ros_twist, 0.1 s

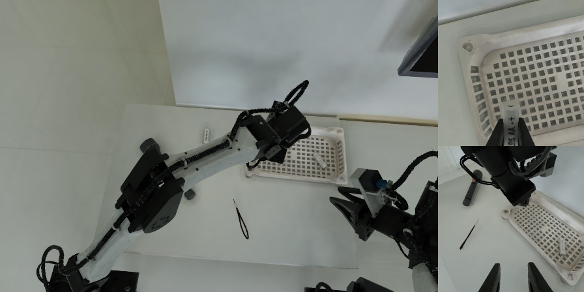R 210 -236 197, 56 68 -48, 76 -65 -1, 28. L 379 -94 78, 45 -13 -89, -24 -97 2, 14. Camera -45 18 874, 46 2 -89, 8 -100 2

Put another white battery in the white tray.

right_twist: {linear: {x: 0.000, y: 0.000, z: 0.000}, angular: {x: 0.00, y: 0.00, z: 0.00}}
right_gripper: {position: 0.028}
left_twist: {linear: {x: -0.002, y: 0.004, z: -0.055}, angular: {x: 0.00, y: 0.00, z: -0.02}}
left_gripper: {position: 0.009}
